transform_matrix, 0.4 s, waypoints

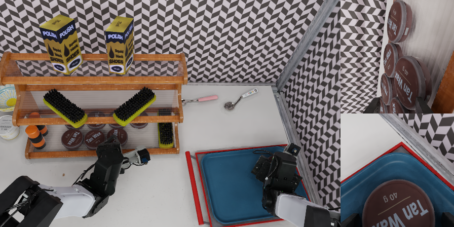R 356 -445 47, 62 -45 -64, -58 -81 1, 86. L 449 74 64, 92 -8 -39, -40 -16 -90, 39. Camera 9 -3 895, 55 -11 -83, -6 -99 9
right matrix: 0.528 -0.582 0.618 0.356 -0.369 -0.813 -0.451 -0.445 0.765 0.010 -0.644 0.047; gripper: 0.086
left matrix: -0.008 -0.397 0.918 0.449 -0.983 -0.165 -0.080 0.074 0.183 -0.903 -0.389 0.064; gripper: 0.039

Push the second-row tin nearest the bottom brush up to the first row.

right matrix: 0.520 -0.568 0.638 0.367 -0.357 -0.823 -0.441 -0.447 0.776 0.002 -0.631 0.049; gripper: 0.071
left matrix: -0.012 -0.421 0.907 0.419 -0.989 -0.131 -0.073 0.079 0.150 -0.898 -0.415 0.059; gripper: 0.040
